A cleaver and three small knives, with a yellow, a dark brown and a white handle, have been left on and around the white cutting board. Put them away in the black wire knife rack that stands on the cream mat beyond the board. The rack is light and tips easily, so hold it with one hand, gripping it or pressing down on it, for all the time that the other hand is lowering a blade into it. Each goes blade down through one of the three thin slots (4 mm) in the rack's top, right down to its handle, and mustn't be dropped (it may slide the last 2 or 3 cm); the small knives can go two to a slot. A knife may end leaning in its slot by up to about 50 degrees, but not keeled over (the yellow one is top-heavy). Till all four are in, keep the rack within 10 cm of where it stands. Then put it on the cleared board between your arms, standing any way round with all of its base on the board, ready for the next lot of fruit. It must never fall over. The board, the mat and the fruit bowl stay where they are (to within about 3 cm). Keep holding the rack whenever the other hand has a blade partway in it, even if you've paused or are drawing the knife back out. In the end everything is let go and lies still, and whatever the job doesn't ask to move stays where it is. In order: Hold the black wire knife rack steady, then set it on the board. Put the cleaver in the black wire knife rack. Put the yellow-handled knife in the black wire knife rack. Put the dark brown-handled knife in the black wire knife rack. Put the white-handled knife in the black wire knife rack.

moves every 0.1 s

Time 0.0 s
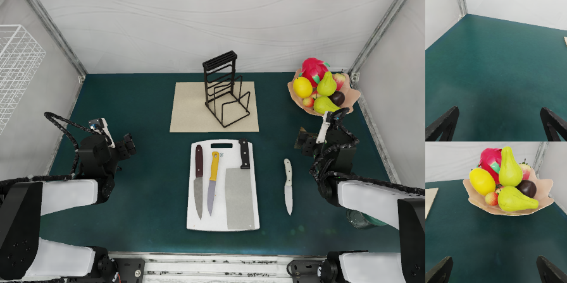C560 R577654348517541590598500482092 L412661346478545586596496526092

R492498498497499500500 L505495503501503500500
R485497496493498500500 L510490506503506499500
R465491491484497501500 L523475515506515499500
R448480489479496502500 L534460524510523498500
R436479485472496503500 L545444533514530498500
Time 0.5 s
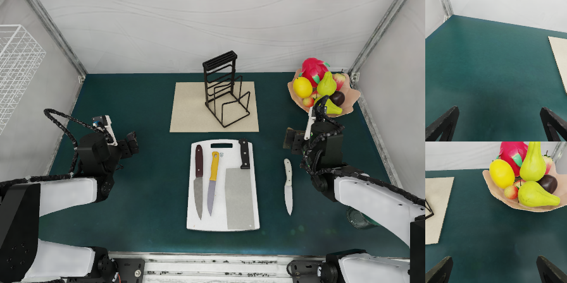C560 R563650348509553584600499490092 L418657350491544589599492514092

R437492475465497502500 L551435537517534498500
R440512466460498499485 L556435536517536498500
R442527460457499497485 L559438533517538498500
R442536458458499496475 L563446532516539499500
R443534459460499497482 L565456531515539499500
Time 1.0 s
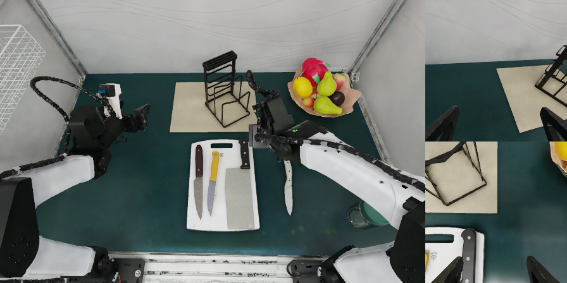C560 R532651342500582557600499502065 L436636365531525592595489471092

R455532464468500498484 L568467532514539499490
R466532469474501499492 L569470532516539498490
R486531476483503499500 L571473533518539498486
R495527484489503499500 L572475532520539497490
R500519491494502500500 L568478529519534497489
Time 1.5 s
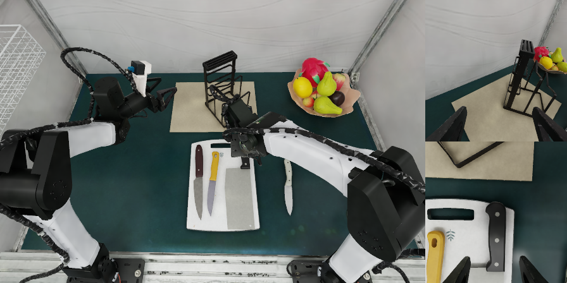C560 R520661336500593536600499503054 L459632380567513573575489434074

R501516493496501500500 L562481525518530498494
R501513493496501499500 L548485516514520499500
R501510494497501499500 L536488512511512499500
R500507495497501499500 L522491506507506500500
R500506495 L515491506506503500500
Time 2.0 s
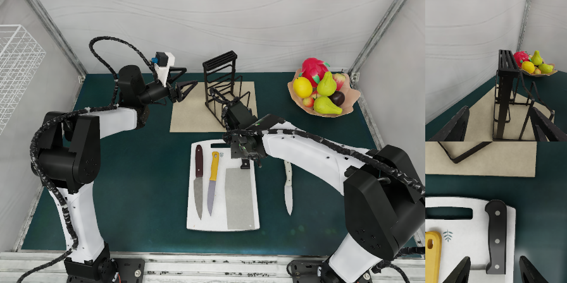C560 R520664335500594535600499502054 L478631388583504556556496417069

R501506495497501499500 L508491504505502500500
R501506495 L505492503505501500500
R501505495 L505494502504501500500
R501504495 L504494502504501500500
R501502496 L504494502504501500500
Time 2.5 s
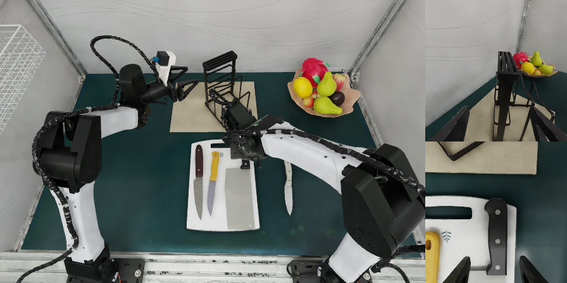C560 R520665335500594534600499501054 L478631388583503555556496417069

R501502496 L504493502504501500500
R501502497 L504494502504501500500
R501501498 L503494501504501500500
L502496500
hold
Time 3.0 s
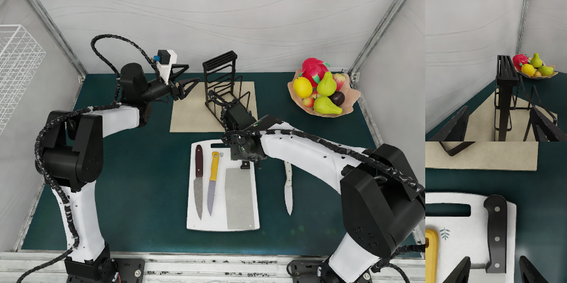C560 R520665334501594533600499501054 L479629389584501555555499416069

hold
hold
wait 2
L507498502
L515495503
L521494505
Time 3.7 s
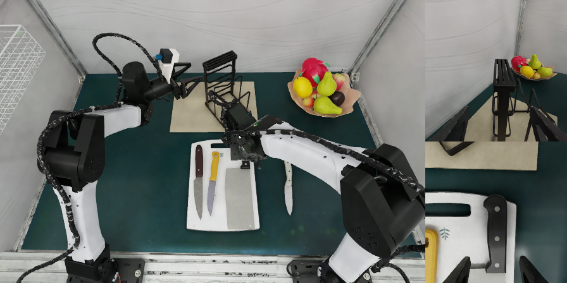C560 R520665334501595533600499501053 L483627389585499553553501415069

L523495506
L518501510496498500493
L513505513495497501493
L508508514495496501500
L503509511495496501500
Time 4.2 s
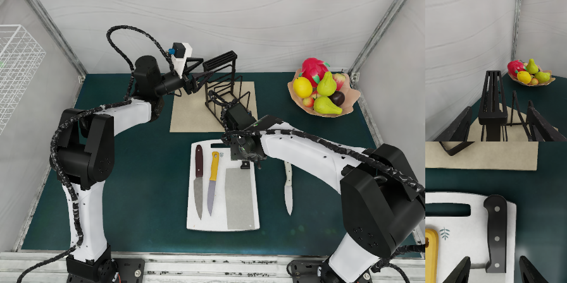C560 R520665334501595533600499501053 L491625391586498551551502414062

L502508509495496501492
L502507508496497501492
L503505509497497501495
L505505509497497500500
L505506509496497500500
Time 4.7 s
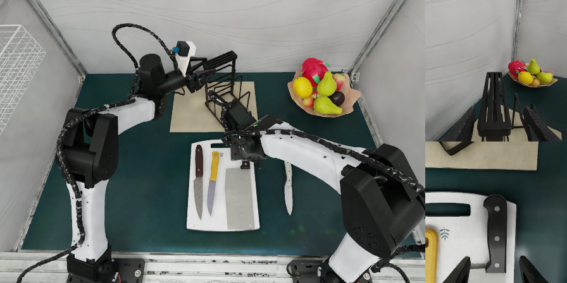C560 R520665334501595533600499501053 L494625393586499551551502414054

L504506508496497501500
L500506507496497501500
L498505506496497501500
L497506505497497500500
L496506505497496500500
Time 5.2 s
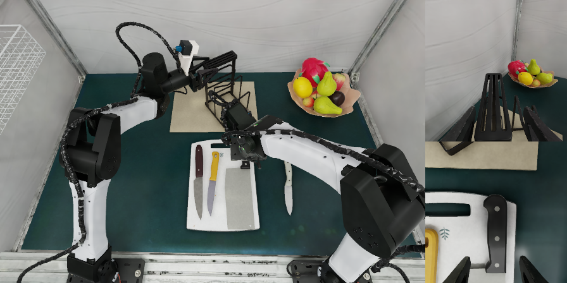C560 R520665334501595533600499501053 L495625394586499551551502414054

L496506505497496500500
L496505504497497500500
L497505503497498500500
L498504502497498500500
L498504501
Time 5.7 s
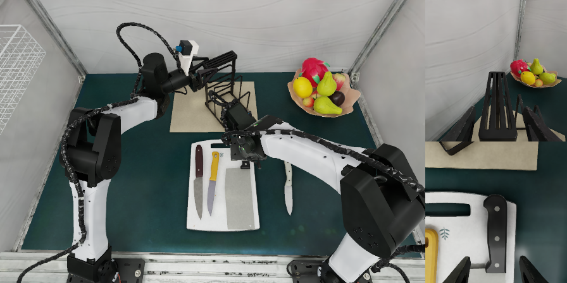C560 R520665334501595533600499501053 L494626395585500553553501415054

L499503501
L499502500
hold
hold
hold
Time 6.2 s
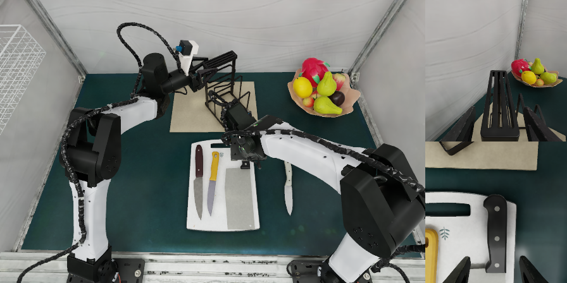C560 R520665334501595533600499501053 L494626395584501554554500416054

R500501498 L500501499500501500460
R500503496 L500501499500501500460
R500508496 L500501499500501500465
R499511498 L500501499500501500469
R498514502502501502500 L500501499500501500469
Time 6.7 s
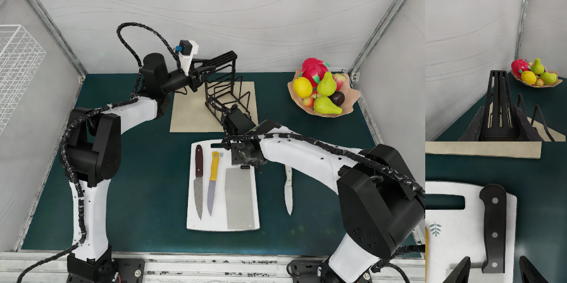C560 R521669331502595531600497502053 L494626395584501554554500416032

R497516504503501502500 L500501499500500500469
R496517505503501502500
R496518505
R496514506
R496509506
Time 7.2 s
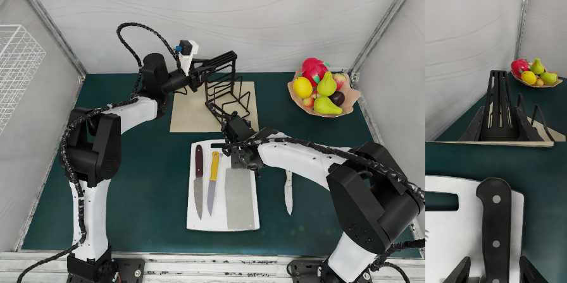C560 R521674331501595532600499502053 L494626395584501554554500416032

R498507505
R500507502
R501507501
R501507500
R502507500
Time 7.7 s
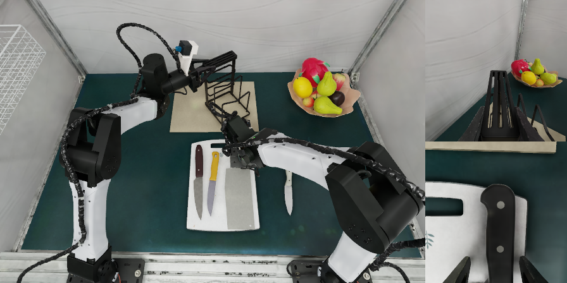C560 R520674332499594534600500502053 L494626395584500554554500416032

R502507499
R502507499
R502507499
R502507499
R502507498
R502507498498501499460
R502507498498501499460
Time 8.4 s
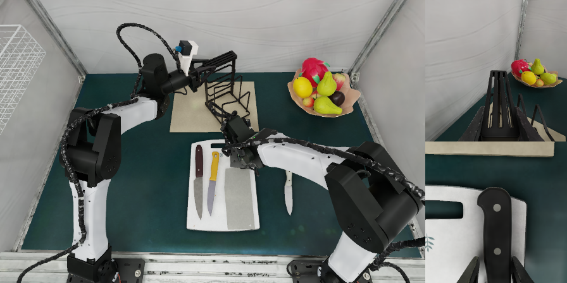C560 R520674333500594535600500502033 L494626395584500554554500416032

R503507497498500499466
R503507497497500499468
R503507496497500499468
R503507496497500499468
R503507497497500499490
R503507497497500499490
R503500496497500499490
R502494496497500499490
R503477497497500499490
R502459497
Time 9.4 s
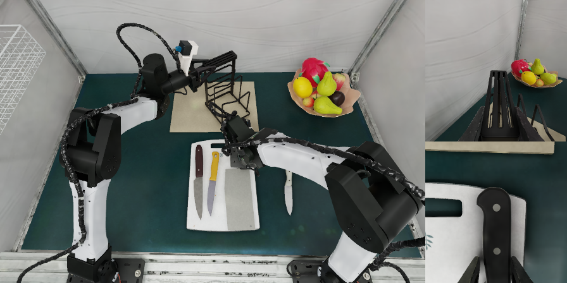C560 R521674332501595532600498502033 L494626395584500554554500416032

R501441499
R496424505503500502490
R495412508507500505490
R497406508509499505490
R499402512517496507490
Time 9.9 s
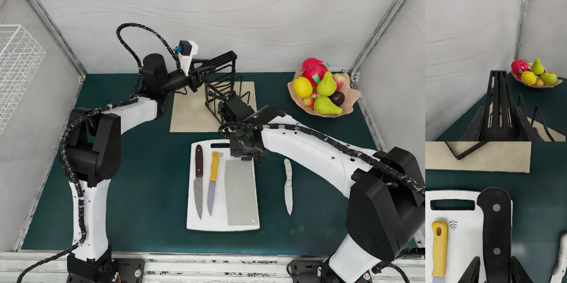C560 R520655333502595532600498502033 L494626395584500554554500416032

R500399516524494508490
R501395521532491509490
R500389528539490510490
R497383535544489512490
R495378539547488514490
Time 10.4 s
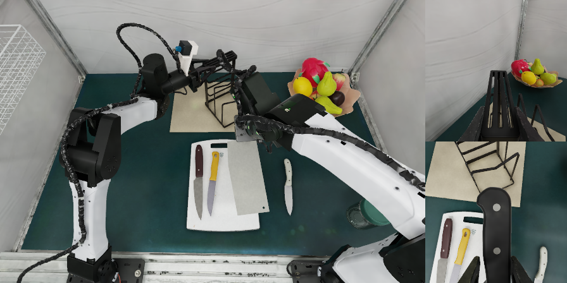C560 R519629337489582556599503515033 L494626395584500554554500416032

R494377541549488515490
R496375543550489515490
R495375543551489516490
R493375541552488517490
R491375540553487518490
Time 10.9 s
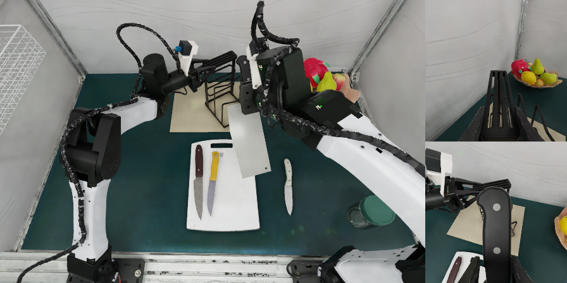C560 R517604352473552581595503530033 L494626395584500554554500416032

R491373538555486519490
R490372538557486520490
R488374539557486520490
R487379537557485519490
R488377533558485519490
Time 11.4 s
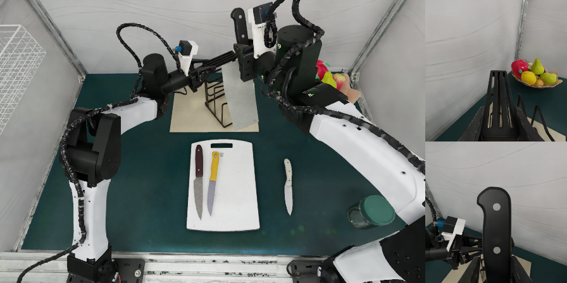C560 R512590373456514588589501545033 L494626395584500554554500416032

R490369527559486519490
R492361518559487520490
R492371510553490518490
R492387505546493515490
R492410503537496512490
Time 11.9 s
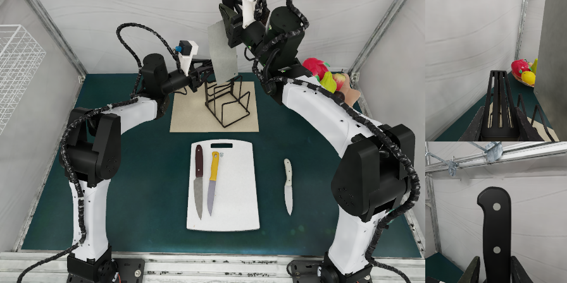C560 R503576393445479581583494555033 L494626395584500554554500416032

R492427505530498510490
R494435502526499509490
R497437499523500508490
R501436492522500508490
R503436487520500508490
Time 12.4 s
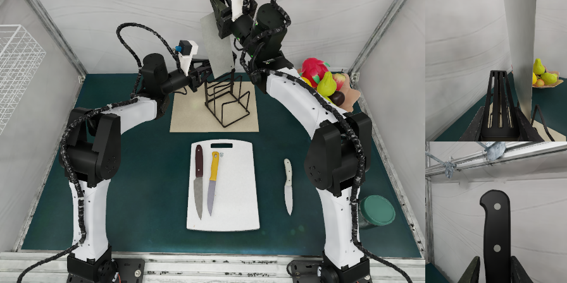C560 R498578403444472578582491556033 L494626395584501554554500416032

R506435481520501507490
R508434478519501507490
R508433477519501507490
R508433477519501507490
R509433477519501507490
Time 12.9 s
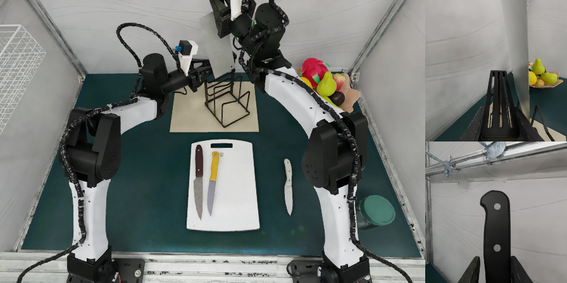C560 R497578404444471578583491556033 L494626395584501554554500416032

R509433476519501508490
R509438477518500507490
R509447480515501507490
R509458484512501506490
R508467486509500505490
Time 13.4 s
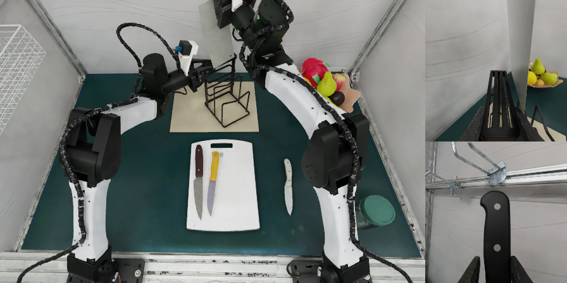C560 R498568402445462574583488555033 L494626395584501554554500416032

R507473488507500504490
R506478490505500503490
R505482492504500502490
R504488495
R501498499
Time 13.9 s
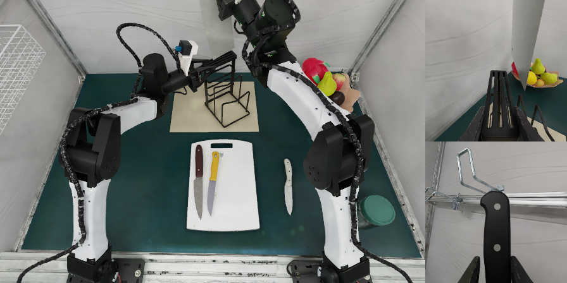C560 R499559398447453571583486553033 L494626395584501554554500416032

R500507504497500499490
R498512507496500499490
R498514507496500499490
R498513507496500498490
R498513507496500498490
R498513507496500498490
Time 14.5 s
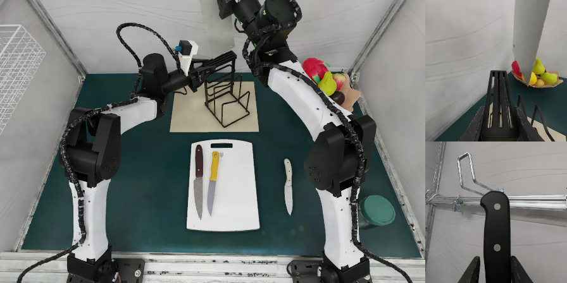C560 R499559397447454571583486554033 L494626395584501554554500416032

R499511506497500499490
R499509505
R499507504
R499507503
R499506503
R499503501501500500490
R500499499503500501490
R500496497505500502490
R501493495507500503490
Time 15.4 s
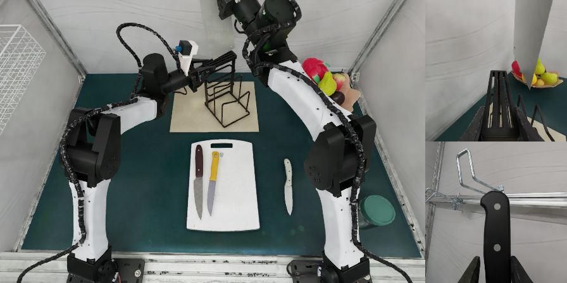C560 R499559398447454571583487554032 L494626395584501554554500416032

R501491494509500504490
R502490493510500504490
R500498498507500503490
R498505502504500502490
R497511505
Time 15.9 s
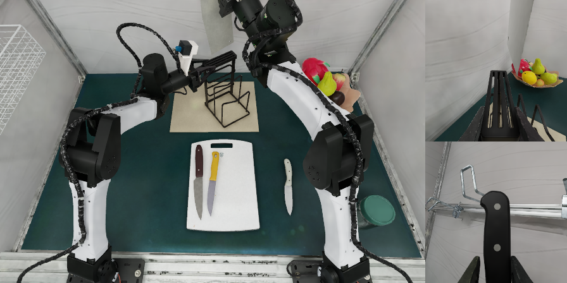C560 R500557396448448568584486553032 L494626395584501554554500416032

R496514507500500500490
R496513506
R496513506
R497512506500500500490
R496513506
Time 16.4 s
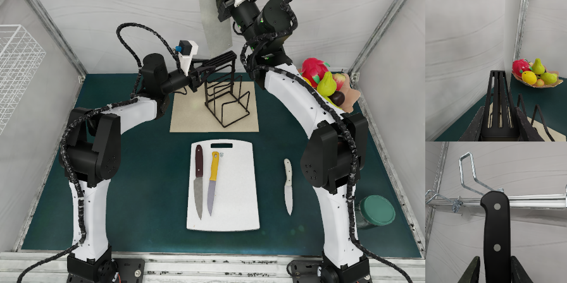C560 R499561398448449569584486553032 L494626395584501554554500416032

R497511505
R497510504500500500490
R497510504
R497509504
R497509504
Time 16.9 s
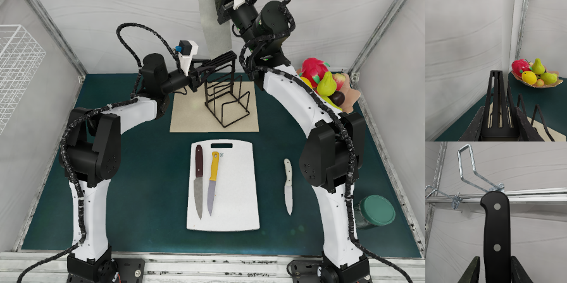C560 R498563399447450569583486553032 L494626395584501554554500416032

R498508503
R498505502
R499502500
hold
R499502500
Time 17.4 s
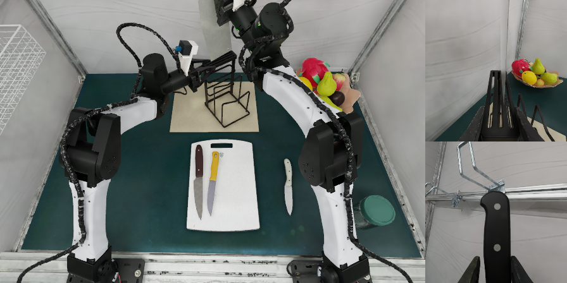C560 R498565400447451569583486553032 L494626395584501554554500416032

R499502501
R499503501
R499501501
R499498499
R500496498
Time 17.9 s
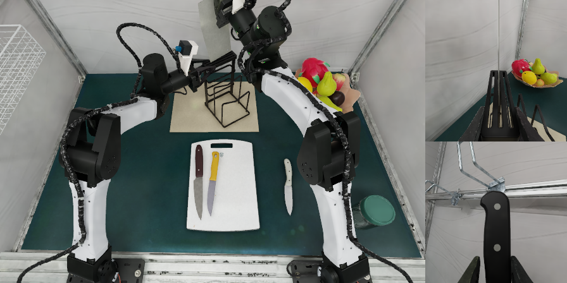C560 R498566401448450569583486553032 L494626395584501554554500416032

R500495498
R500496498
R500496498
R500498499
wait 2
R499500499
R498500499
R497503500
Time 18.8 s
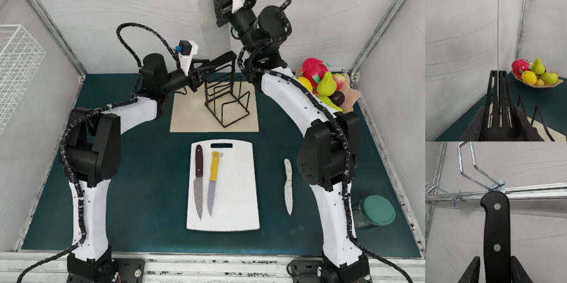C560 R498565400448449569584486553032 L494626395584501554554500416032

R498506502499500499490
R498509504
R498512505498500499490
R498514507497500498490
R497516508497500498490
R497515507497500498490
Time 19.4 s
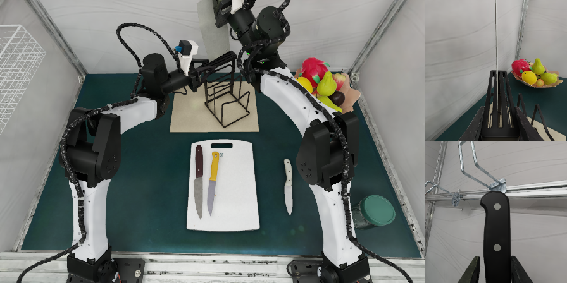C560 R497566401448450569583486553032 L494626395584501554554500416032

R497517508497500498490
R497518508497500498490
R497518508497500498490
R497519508497500498490
R497520508497500498490
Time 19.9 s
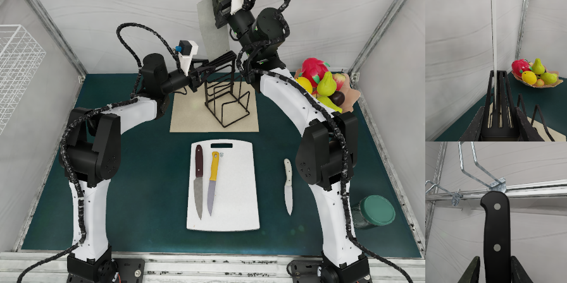C560 R497567401448449569583486553032 L494626395584501554554500416032

R497521509497500498490
R496522509497500498490
R496522509497500498490
R496522510496500498490
R496522510495500497490
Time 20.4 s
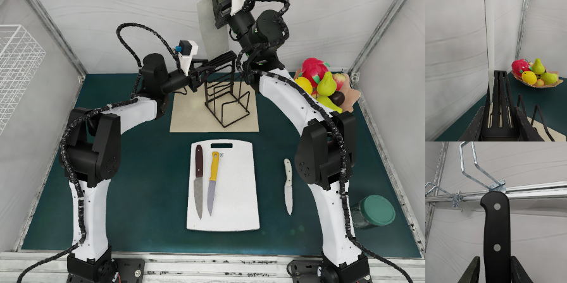C560 R497567401448448568584486553032 L494626395584501554554500416032

R496522510495500497490
R496521509495500497490
R497516507496500497490
R498510504497500498490
R500505502
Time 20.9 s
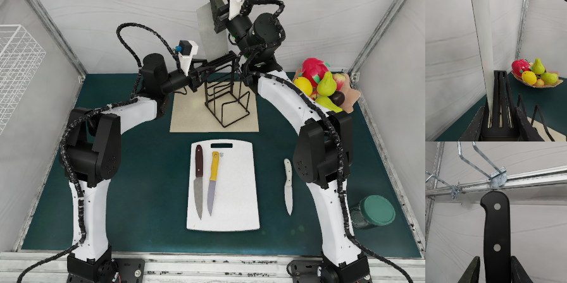C560 R496572403447451570583487554032 L494626395584501554554500416032

R500502500
R500502500
R500502500
R500502500
hold
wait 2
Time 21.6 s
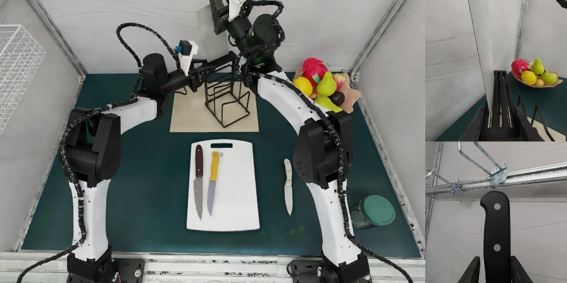C560 R496573403447452570583487554032 L494626395584501554554500416032

R500497499
R500497499
R501497499
R500497499
R501497499
R500497498
R500497499
R500497499
R501497499
R500497499
R502500500
R503503501500500501490
R507510504498500503490
R510518506497500505490
R514525509496500506490
R519526510496501508490
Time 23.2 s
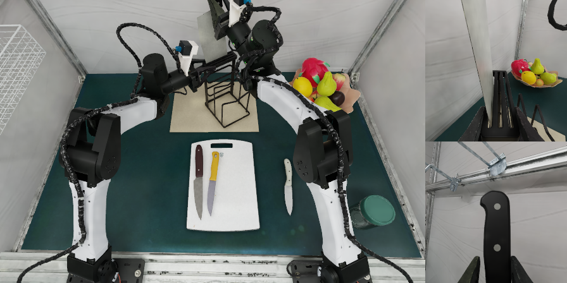C560 R497578404447454571583490555033 L494626395584501554554500416032

R521527510497501508490
R520533510497501507490
R516540508498501505490
R512546506499501504490
R509551506499501503490
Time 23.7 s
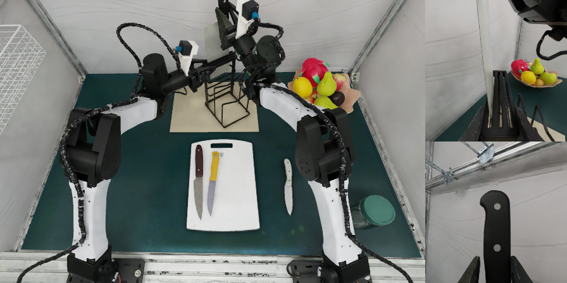C560 R502589405450454573583496555033 L494626395584501554554500416032

R508552504
R509550503
R510546501502501503490
R511543500503501503490
R511543500503501503490
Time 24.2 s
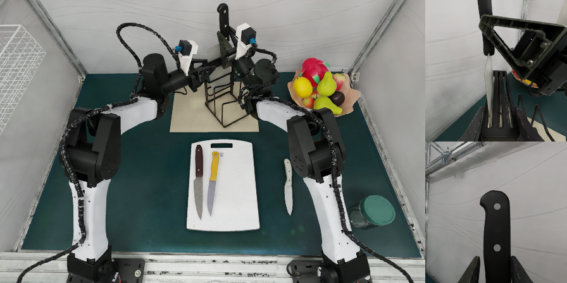C560 R503606406450455574584497555032 L494626395584501555555499416032

R510539500502501502490
R509535499502501502490
R508527499
R507521499
R506521501
